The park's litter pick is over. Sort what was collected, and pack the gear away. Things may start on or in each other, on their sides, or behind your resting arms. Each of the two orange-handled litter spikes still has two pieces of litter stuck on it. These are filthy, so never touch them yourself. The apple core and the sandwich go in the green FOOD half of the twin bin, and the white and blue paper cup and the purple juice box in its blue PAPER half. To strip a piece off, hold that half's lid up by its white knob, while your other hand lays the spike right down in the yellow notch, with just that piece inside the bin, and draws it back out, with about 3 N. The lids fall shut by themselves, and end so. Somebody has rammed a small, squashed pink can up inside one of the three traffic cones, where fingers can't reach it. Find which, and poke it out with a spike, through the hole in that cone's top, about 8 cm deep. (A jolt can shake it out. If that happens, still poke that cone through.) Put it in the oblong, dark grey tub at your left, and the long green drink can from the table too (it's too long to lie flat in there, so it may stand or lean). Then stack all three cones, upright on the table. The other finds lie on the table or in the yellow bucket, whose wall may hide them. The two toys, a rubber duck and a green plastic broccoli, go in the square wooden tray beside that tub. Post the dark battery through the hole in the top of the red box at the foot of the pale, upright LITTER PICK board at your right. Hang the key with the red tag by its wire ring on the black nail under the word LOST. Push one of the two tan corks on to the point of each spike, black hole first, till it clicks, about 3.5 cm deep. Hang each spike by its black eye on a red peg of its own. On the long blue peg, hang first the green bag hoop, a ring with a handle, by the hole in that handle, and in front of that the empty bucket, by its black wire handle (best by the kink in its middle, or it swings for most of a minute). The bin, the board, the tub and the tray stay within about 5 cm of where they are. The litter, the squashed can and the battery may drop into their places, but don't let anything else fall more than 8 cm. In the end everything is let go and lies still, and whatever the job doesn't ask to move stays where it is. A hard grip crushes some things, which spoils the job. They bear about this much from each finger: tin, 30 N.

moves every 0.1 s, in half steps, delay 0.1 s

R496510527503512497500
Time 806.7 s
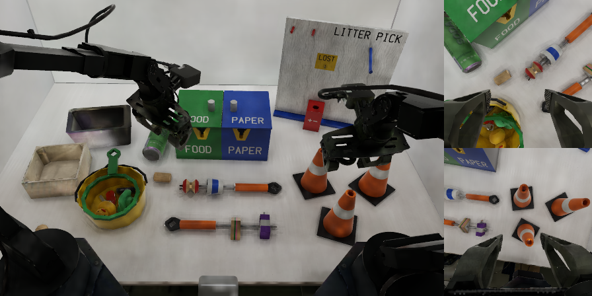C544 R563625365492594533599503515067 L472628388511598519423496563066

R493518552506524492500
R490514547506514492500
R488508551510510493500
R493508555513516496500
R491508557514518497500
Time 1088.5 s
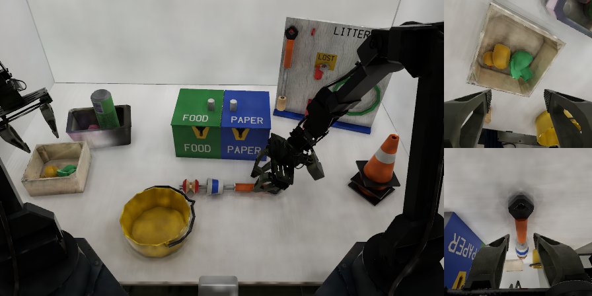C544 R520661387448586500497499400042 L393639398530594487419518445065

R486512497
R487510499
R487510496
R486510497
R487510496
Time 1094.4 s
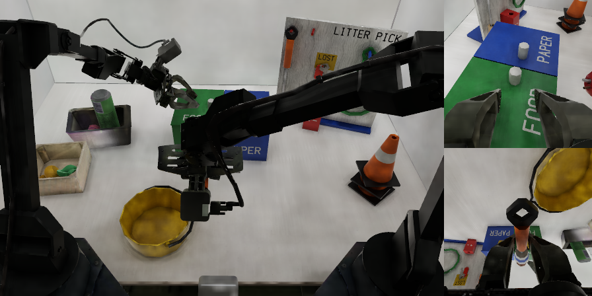C544 R491627367502589545400500504020 L484632430580559509482509598041

R501500504 L518500507507504496500
L518500507507504496500
L518500507507504496500
L518498504506502497500
L514498503
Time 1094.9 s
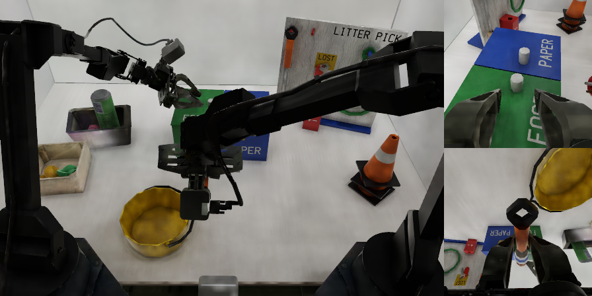C544 R492628368503589545400500505020 L486632431581558510484504599041

L511498503
L508498500
L508498500
L508498500
L507498501
L504500501
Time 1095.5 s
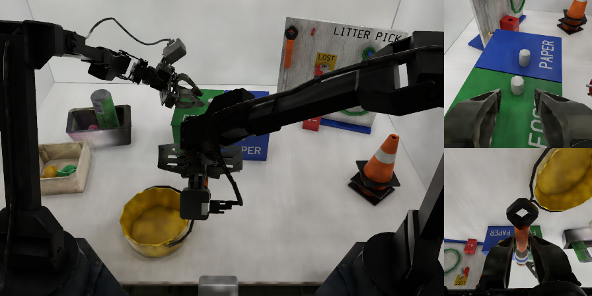C544 R492628368503589545400500505020 L487632432581557511484503599041

hold
hold
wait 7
L523516503
L545532506
L549534505
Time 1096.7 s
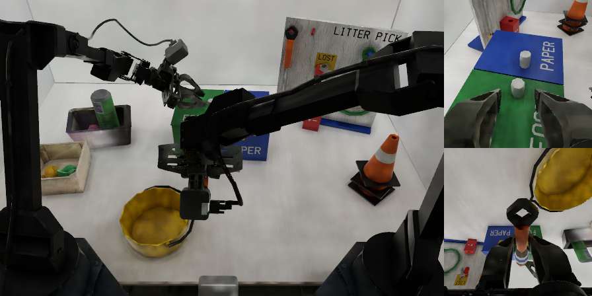C544 R492628368503589545400500505020 L489633432582557511484504599041

L542526503
L521512504
L504506504
L499500504
L497498503
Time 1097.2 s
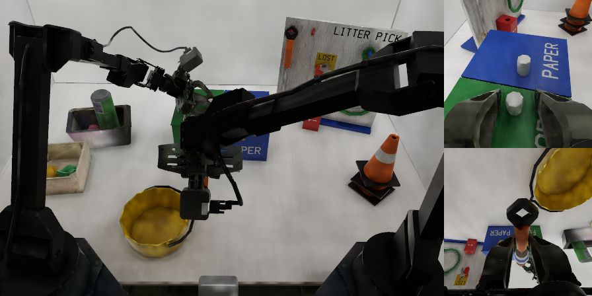C544 R492628368503589545400500505020 L496638432582557510485504599041

L497500503500500500494
L497498503500500500494
L497498503500500500487
L497498503500500500487
L497500500500500500487
L496500501499498501487
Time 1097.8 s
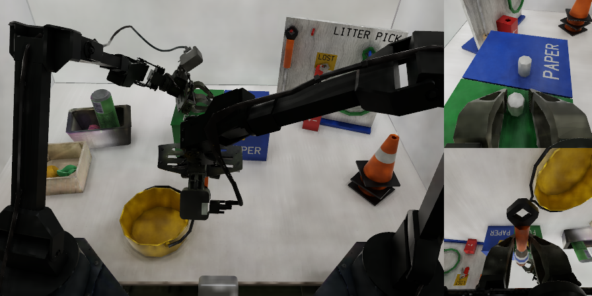C544 R492628368503589545400500505020 L497637433582557510485503599024

L497502500499500501487
L499502496499500501489
L499502496497500500494
L499502496497500500494
L496488496499502484494
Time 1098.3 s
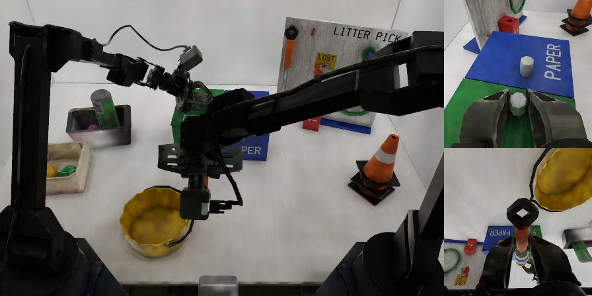C544 R492628368503589545400500505020 L496637433582557511485503599019

L492472497497500469504
L489462497497500458500
L487462496497500455500
L482462498497500455500
L479462498497500455500
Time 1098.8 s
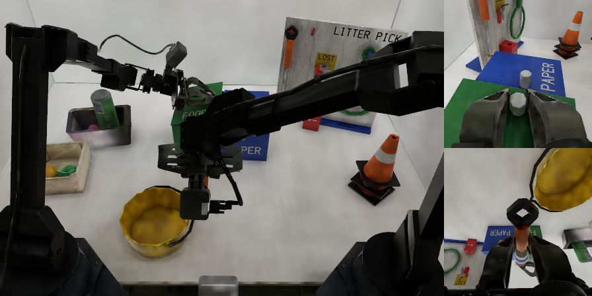C544 R492628368503589545400500505020 L495631433593535510486508599019

L477466497497500455500
L475464497497500455500
L470466498499500453500
L467468498499498453500
L467472498499500453500
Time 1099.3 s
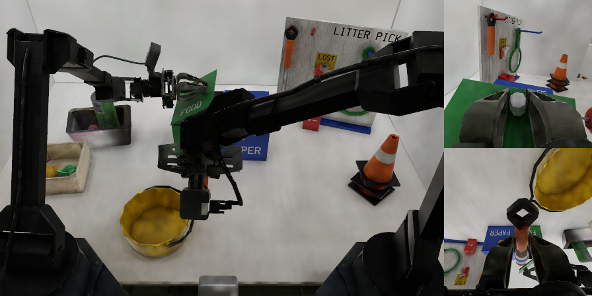C544 R492628368503589545400500505020 L490622434599502510490513599019

L467474498499500456500
L479486498500500472500
L489494497501500487500
L496500499
L499504499
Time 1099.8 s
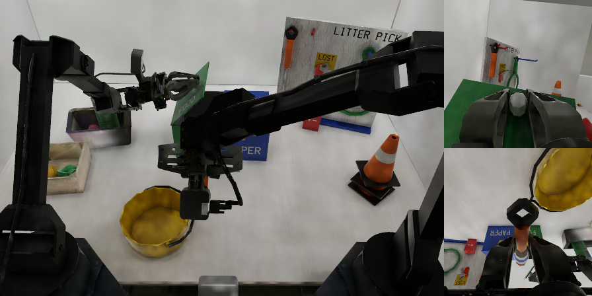C544 R492628368503589545400500505020 L485618434597479511493516598019

L499504499
L497504497
hold
L500504497
L499504499
L500504497
hold
L499504499
L499504499
R501502530 L499504499
R502502559
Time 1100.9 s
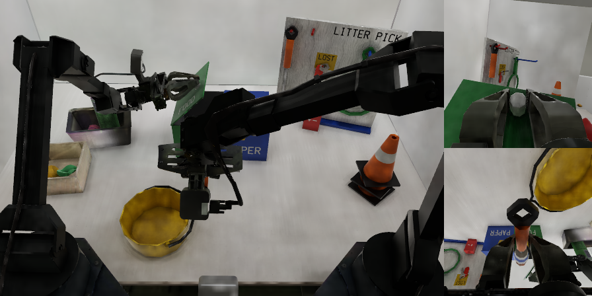C544 R492628369503589545400501505020 L485618434597479511493516598019

R504504575 L499504499
R499508579 L500504497
R492514578 L500504497
R491514562499500501490
R480532534 L499504499
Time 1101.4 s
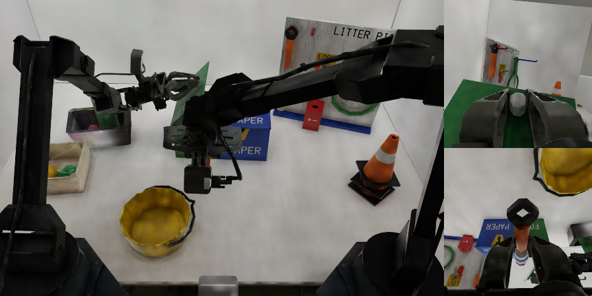C544 R492629384504589545400501506020 L485618434597479511493516598019

R469546514
R466554500 L499504499
R470550498 L499504499
R477544494 L500504497
R483542494 L499504499
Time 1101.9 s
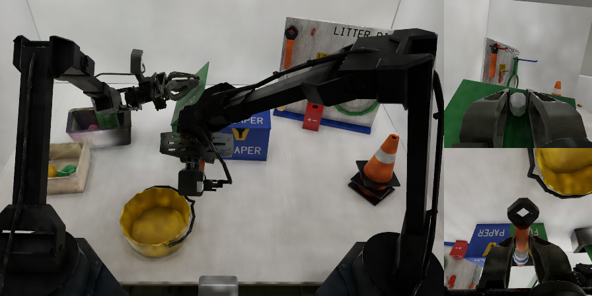C544 R488640388504589545400501507020 L485618434597479511493516598019

R492542494
R496542496 L499504499
R500532494
R503518494 L500504497
R504506496 L499504499
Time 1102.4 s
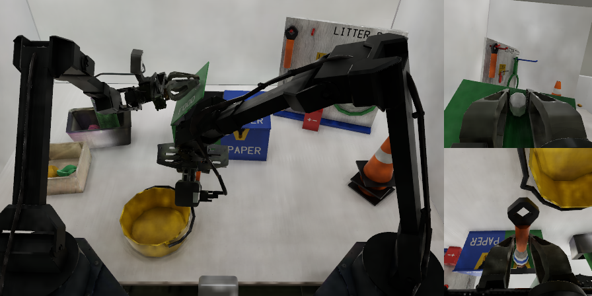C544 R486647388503589545400500506020 L485618434597479511493516598019

R504504493 L500504497
R504504484 L499504499
R504502476 L499504499
R500498469 L499504499
R502496467
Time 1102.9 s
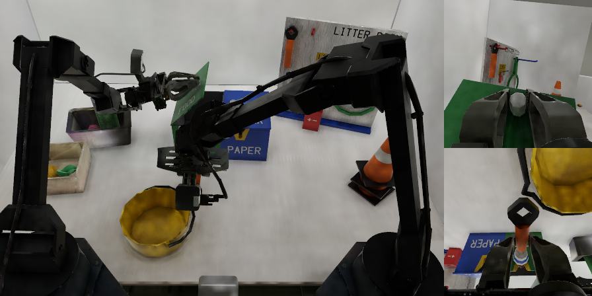C544 R486648386503589545400501505020 L485618434597479511493516598019

R502494462
R502494456
R500492452
R500490455
R502492459
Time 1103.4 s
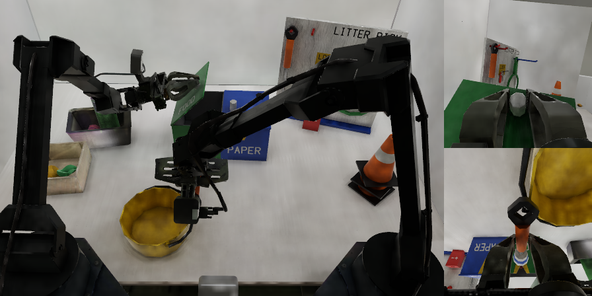C544 R486649379503589545400501505020 L485618434597479511493516598019

R502490473
R503490477 L500504497
R503490480
R502490479
R502490482 L499504499
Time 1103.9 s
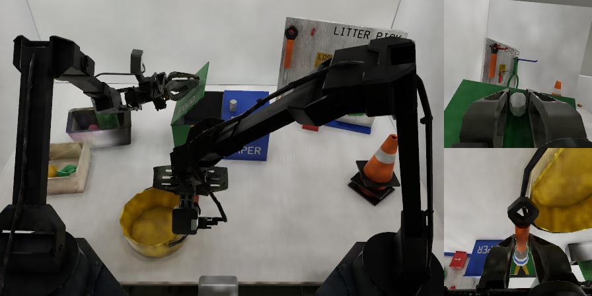C544 R486649373503589545400501505020 L485618434597479511493516598019

R500490483
R500488483
R499488482
R497488483
R499490487
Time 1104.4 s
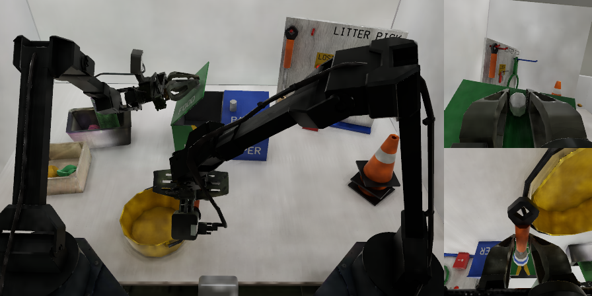C544 R486649371504589544400501506020 L485618434597479511493516598019

R497490491 L499504499
R497488494 L499504499
R497488494
R497492494
R499496496
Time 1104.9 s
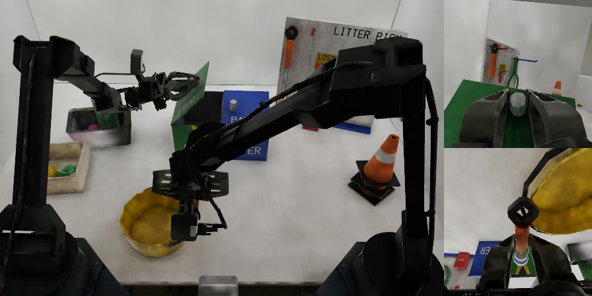C544 R486648370503589545400501506020 L485618434597479511493516598019

hold
L499504499
hold
L499504499
R521482490 L507510499500500511500
R544466479 L516516499500500523500
R550460473 L520520497500500528500
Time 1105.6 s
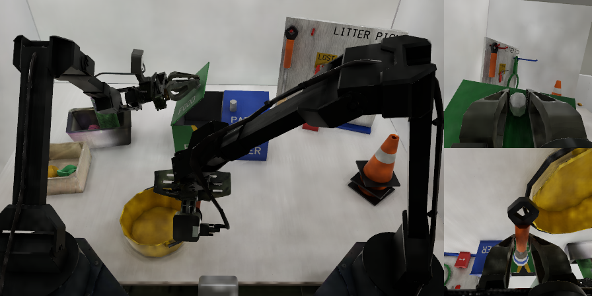C544 R488646369503589545400500506020 L486618434598481510493515599019

R557460472 L520522497500500531500
R558458471 L518522499498498533500
R555462474 L516522499498498530500
R557462475497498497490 L516522499498498530500
R561460476 L514524500498498533500
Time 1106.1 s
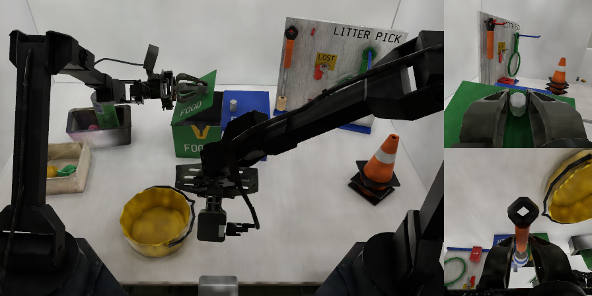C544 R501635362502589545400499506020 L491624433599505509490511599019

R555462479 L513522499498498530500
R521474513496500496490 L511524500498498533500
R490486544493500496490 L511524500498496533500
R477492556494502497490 L507520499498496530500
R484500541 L508524500498496533500
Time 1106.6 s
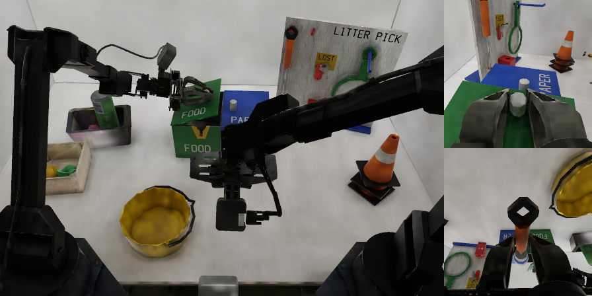C544 R505627365502591542400500506020 L494630433596528509488508599019

R490504518 L508528500500498537500
R493506507 L508532500500498542500
R496510507 L506536500500498542500
R496508507 L504520499500498528500
R497506506 L500506500499498513500
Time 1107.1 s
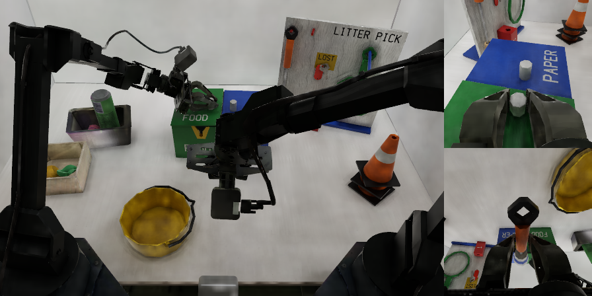C544 R504628367503591542400501506020 L496637433585551510486504599019

R497502506 L499498499499498504517
L499496499497498503517
L500494500499498501512
L501492501
L501488504
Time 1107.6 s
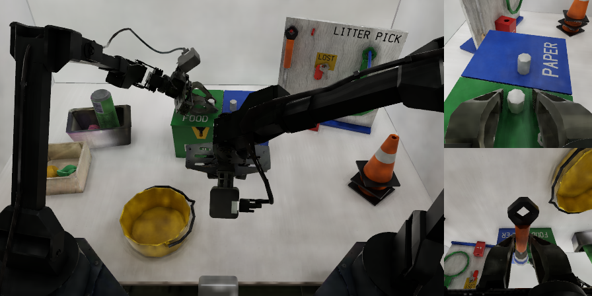C544 R504628367504591542400501506020 L496638432583555509487504599035

L504490501
L503490503
L483470497
L463450494501502501500
L456446495
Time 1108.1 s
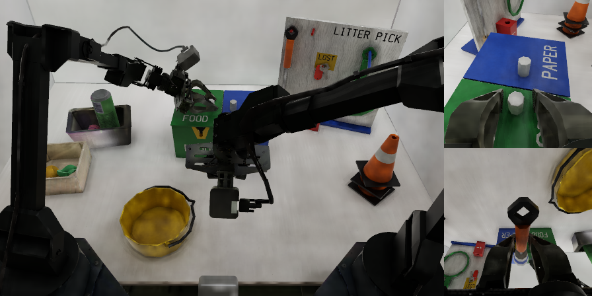C544 R504628367504591542400501506020 L495634432583555509487504599035

L486448500501510510500
L521456502498516516500
L541456505501520516500
L544482502504520513500
L538508502504516510500
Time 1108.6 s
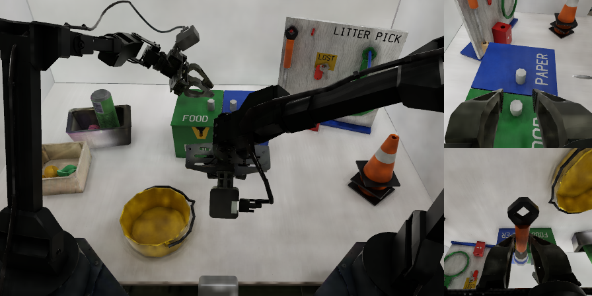C544 R504628367504591542400501506020 L495625432579561502493505600035

L528528503501512510500
L525532503500510508500
L520530503499508507500
L520526503499506504500
L517524503
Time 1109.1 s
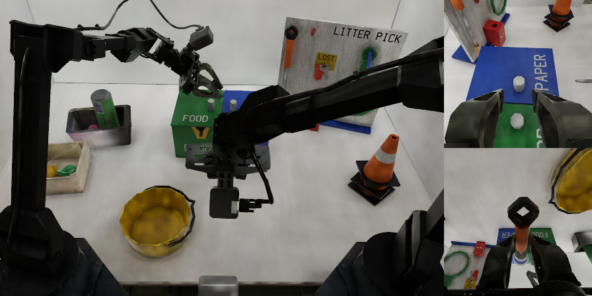C544 R504628367504591542400501506020 L500627432575566497501503600035

L516522502500504503500
L514522503499504504500
L516522504499506504500
L514522503500506503500
L510518501
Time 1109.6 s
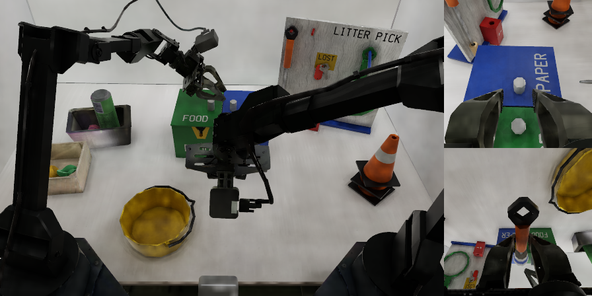C544 R504628367504591542400501506020 L501629432574567496503503600035

L508514503
L506512503
L507512501
L507510501
L506510500
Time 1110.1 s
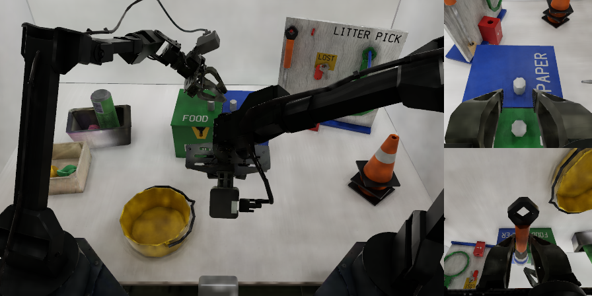C544 R504628367504591542400501506020 L502630432574567495503504600035

L504504501
hold
hold
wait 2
L514514497
L525526500
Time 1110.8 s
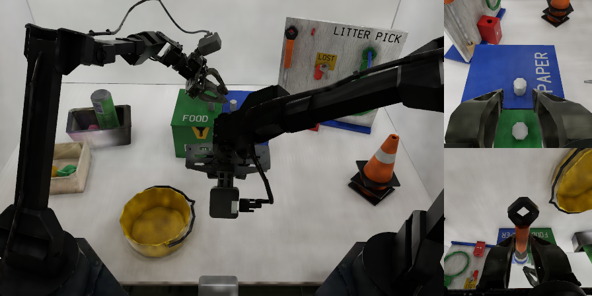C544 R504628367504591542400501506020 L503632433574567494504504600035

L535530499
L535528496
L530520499
L523518500
L513508501
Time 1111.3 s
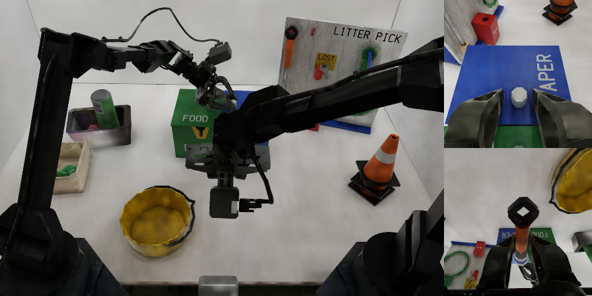C544 R504628367504591542400501506020 L509637432573568494505504600035

L504502501
hold
hold
L501498501500498500494
L500498503500498500494
L500498500500500500487
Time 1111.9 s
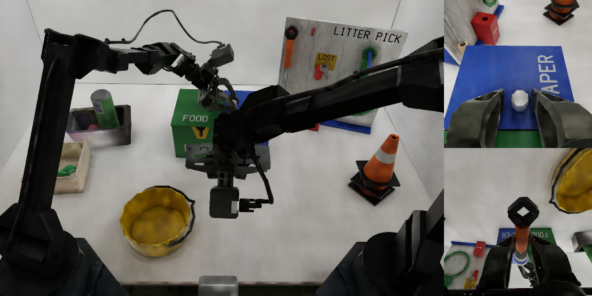C544 R504628367504591542400501506020 L510638432573568494504503600032

L500498500499500499487
L501498499500500500487
L501498501500498500488
L499498504500498500490
L500498506500498500494
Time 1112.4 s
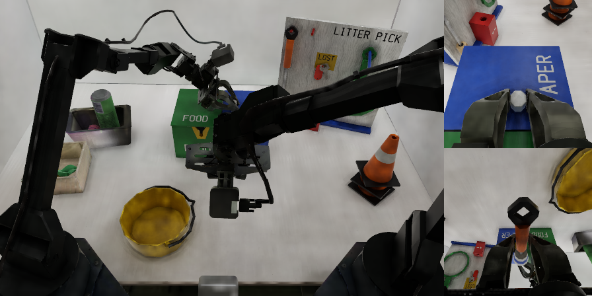C544 R504628367504591542400501506020 L510638431573568493505504600018

L499498504500498500494
L507474504501498516494
L516450504503498531504
L528432503505498542500
L541420502508502542500
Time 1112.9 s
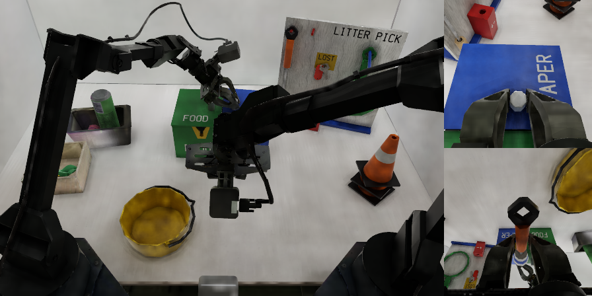C544 R504628367504591542400501506020 L511636432564576493503507600018

L555420499510502541500
L562422498510504541500
L541456496507504527500
L518480499504502513500
L504490501
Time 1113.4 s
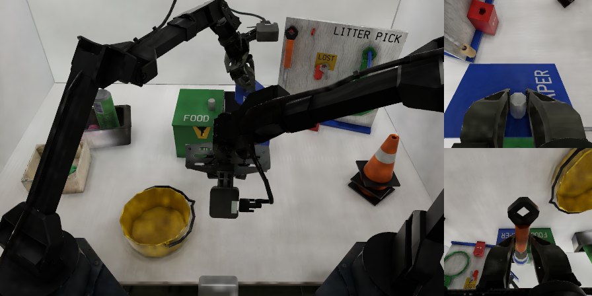C544 R504628367504591542400501506020 L520624432541591495503504600018

L503490500
L503494500
L503494500
L503494500
L504496499
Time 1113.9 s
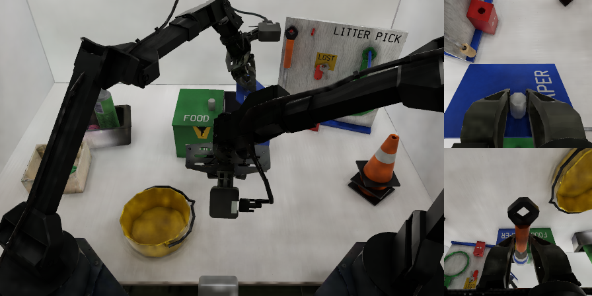C544 R504628367504591542400501506020 L520623432540592495503504600018

L503494500
L499494501
L501494499
L501494499
R501502530
R502500559 L500494500
R502500571
R504502575 L501494499
R499502579
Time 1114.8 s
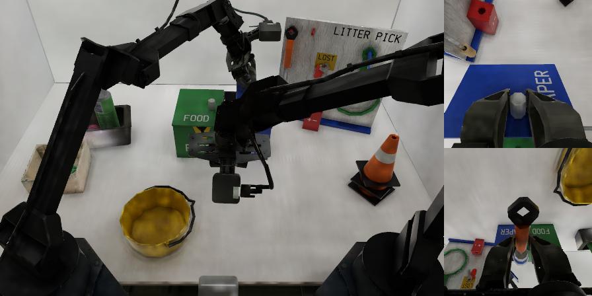C544 R505628376504591542400502506020 L520623432540592496503503600018

R500502574
R501500578
R499500579
R498500572
R507510572
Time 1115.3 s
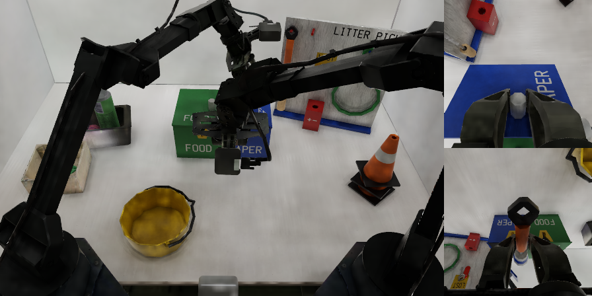C544 R506629393504591542400502506020 L520623432540592496503503600018

R511518574
R507514555
R515526527
R521542507
R521554499
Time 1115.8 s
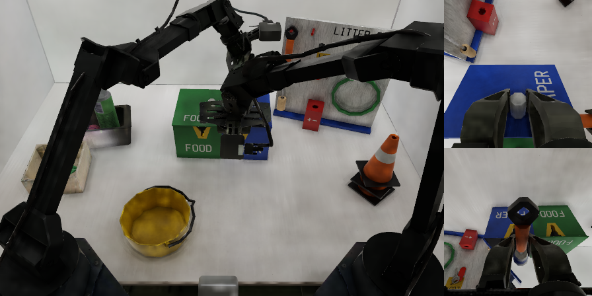C544 R508632404504591542400501506020 L520623432540591496503503600018

R523558497
R516550496
R511548494
R507546496
R507546496
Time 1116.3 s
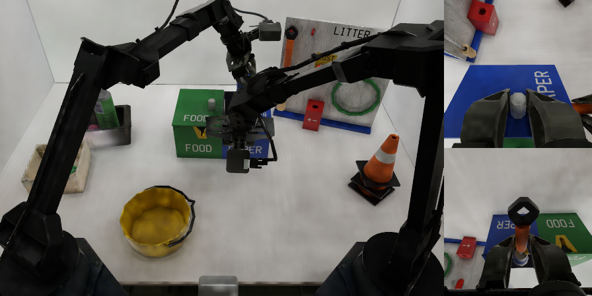C544 R512643405504590543400501506020 L520623432540591496503503600018

R501534493
R499518490
R497508491
R499506490
R497504480
